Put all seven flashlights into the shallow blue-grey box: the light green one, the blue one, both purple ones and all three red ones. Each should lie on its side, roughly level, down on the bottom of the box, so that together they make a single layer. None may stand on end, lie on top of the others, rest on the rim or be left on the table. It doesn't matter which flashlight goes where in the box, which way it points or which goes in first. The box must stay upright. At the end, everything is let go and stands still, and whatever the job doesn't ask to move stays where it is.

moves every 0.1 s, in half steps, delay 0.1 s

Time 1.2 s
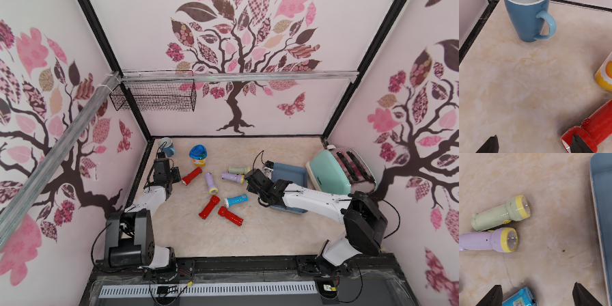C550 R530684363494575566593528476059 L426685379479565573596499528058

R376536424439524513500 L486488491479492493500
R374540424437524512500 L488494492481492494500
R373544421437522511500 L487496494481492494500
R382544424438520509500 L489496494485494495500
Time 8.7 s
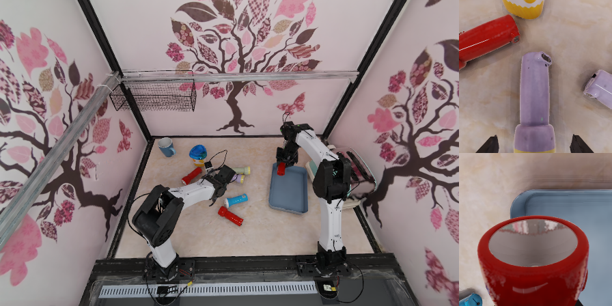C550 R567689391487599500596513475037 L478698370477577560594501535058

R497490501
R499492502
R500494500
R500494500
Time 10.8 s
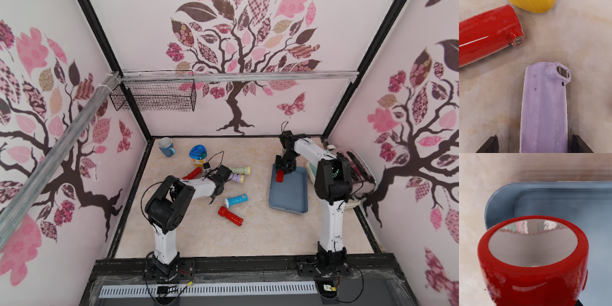C550 R567701388486599501596514474037 L474710377473577558592503538058

R494570506 L503514516501506496500
R494568504 L501506509501506496500
R496568501 L501506504
R494562498494500500490 L499506502
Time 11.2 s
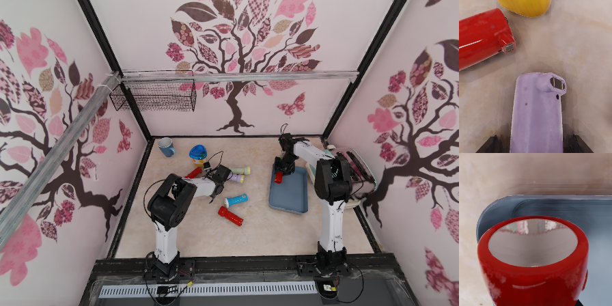C550 R566705390485599504596515475037 L474712380475576559593502537058

R496558492492500499490 L498508499
R497552491490500499490 L495508496498502499460
R497548491490500499490 L495508496497500501460
R498546489490500499514 L497506495497500501475
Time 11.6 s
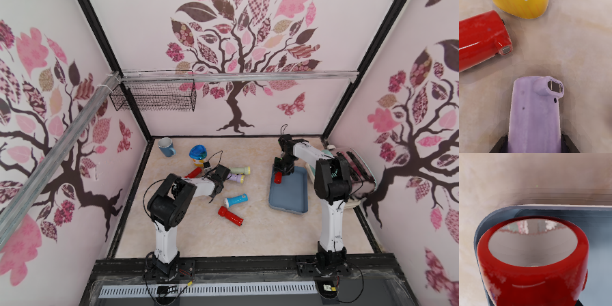C550 R566707391485599505596516475037 L475712380476576560593501536041

R498546489490500499506 L497504495497500501475
R498542487490500499500 L497484495497500501475
R499528489492500499500 L497464495
R500492494 L497426495
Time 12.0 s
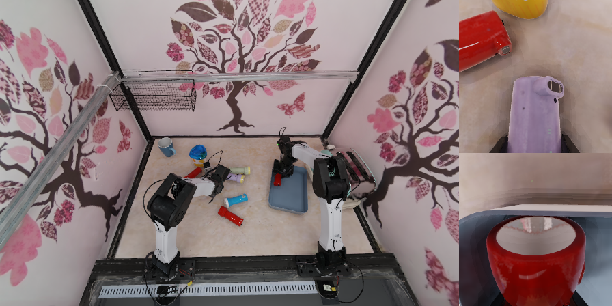C550 R566712390486599502596514474043 L474712380476577560593501536041

R503462497 L499386497
R509420499 L523356501504508501490
R513384498 L544346502508514501490
R523364495509482497500 L584376484504522506490
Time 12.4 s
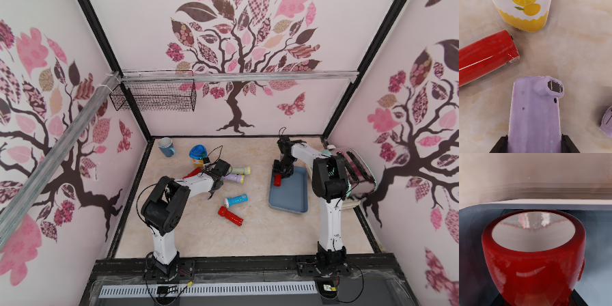C550 R566710389486599499596514474043 L475701380477578558594502535041

R530354485517464493500 L615408465501528511490
R551348475523444489500 L642436453499530515490
R567348470527432484500 L647458453501528517490
R586350466529424478516 L644476456502526518490
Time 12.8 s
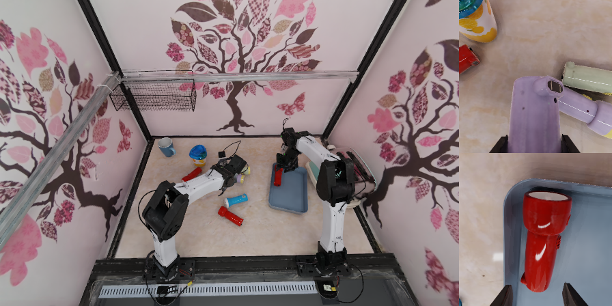C550 R568693388486599503599514491043 L496688375486577562599504517041

R594352458530418474516 L641482457504524518490
R601356452529412472509 L642476459509522518490
R604358449527410469500 L648470463512522515490
R602368448526412467500 L639468464512520515490
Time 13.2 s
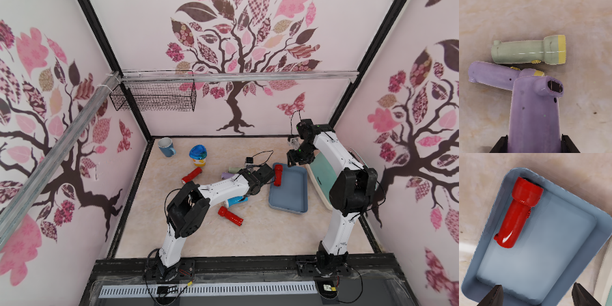C550 R581674383492599512596504528058 L522689368492577563599512497041

R596374448524414466500 L625470466512518515490
R584388450520420467500 L604472472512516515490
R575396452517426468500 L589474475512514515490
R563410458514438471500 L568476479509512516490
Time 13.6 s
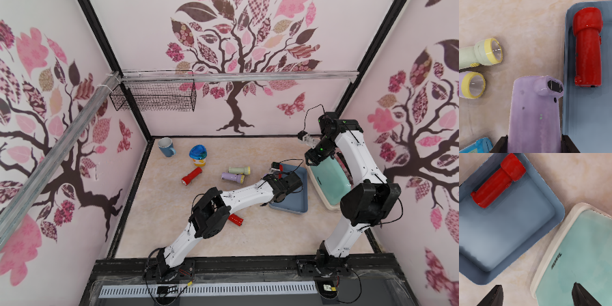C550 R595659377499598521579488561058 L546688362499575566597516484041

R555420457511446474500 L559474482510510514490
R544434464510458478500 L539474484510508514490
R537442466508466482500 L526476486508506513490
R524454472507476485500 L508478490509502511490
